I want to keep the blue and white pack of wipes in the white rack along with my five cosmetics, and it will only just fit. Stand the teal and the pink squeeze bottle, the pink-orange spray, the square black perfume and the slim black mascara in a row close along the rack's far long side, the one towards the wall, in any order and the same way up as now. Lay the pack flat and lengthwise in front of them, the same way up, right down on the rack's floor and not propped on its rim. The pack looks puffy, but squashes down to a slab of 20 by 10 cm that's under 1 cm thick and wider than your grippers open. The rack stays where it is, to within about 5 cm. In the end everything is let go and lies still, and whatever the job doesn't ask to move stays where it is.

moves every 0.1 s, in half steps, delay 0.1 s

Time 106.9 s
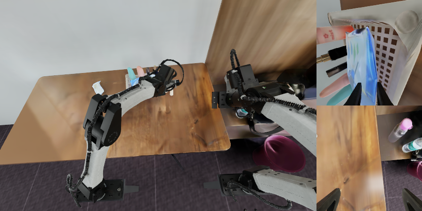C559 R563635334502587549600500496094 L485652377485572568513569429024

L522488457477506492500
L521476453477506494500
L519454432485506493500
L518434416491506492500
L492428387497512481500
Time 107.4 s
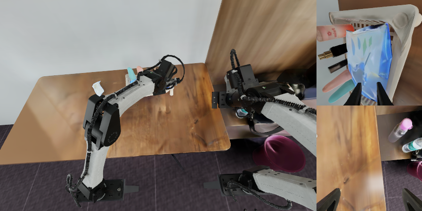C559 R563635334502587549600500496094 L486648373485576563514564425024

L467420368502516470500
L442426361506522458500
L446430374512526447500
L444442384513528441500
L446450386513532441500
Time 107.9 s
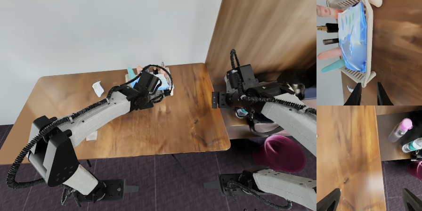C559 R563635334502587549600500496094 L472639347499578562518562423024

L453452381513536441500
L458454376512540443500
L471460391511538449500
L487470406510536457500
L514486437503534470500
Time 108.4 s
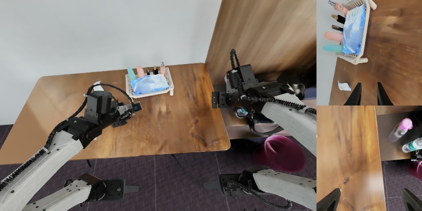C559 R563635334502587549600500496094 L454630326526569568530561427024

L528504456499530482500
L532512467496524489500
L528514471496520491500
L523514474495516493500
L521514473495516493500
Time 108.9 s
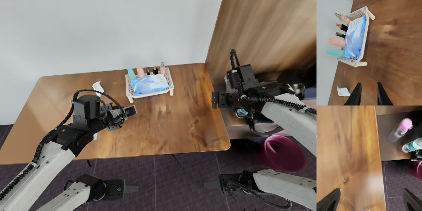C559 R563635334502587549600500496094 L454628323536565567529560426024

L518510477497514493500
L515502484499510494500
L510496492501506496500
L505496497
hold
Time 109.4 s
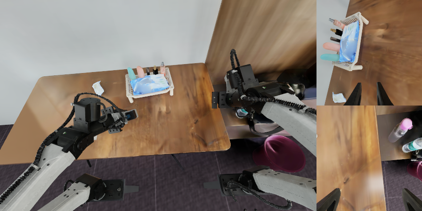C559 R563635334502587549600500496094 L456630320542565563526558423024

hold
hold
hold
hold
hold
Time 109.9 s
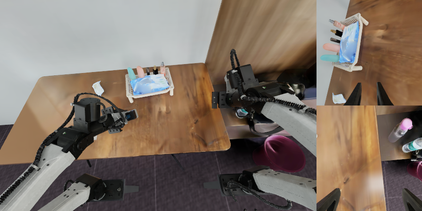C559 R563635334502587549600500496094 L456629320543565563526558423024

hold
hold
hold
hold
hold
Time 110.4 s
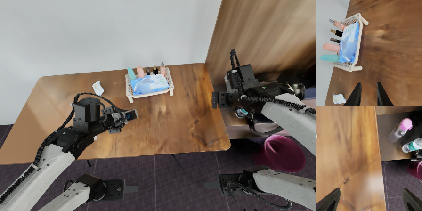C559 R563635334502587549600500496094 L456629320543565563526558423024

hold
hold
hold
hold
hold
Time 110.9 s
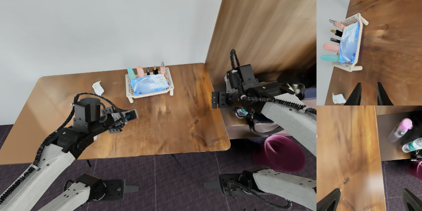C559 R563635334502587549600500496094 L456629320543565563526558423024

done
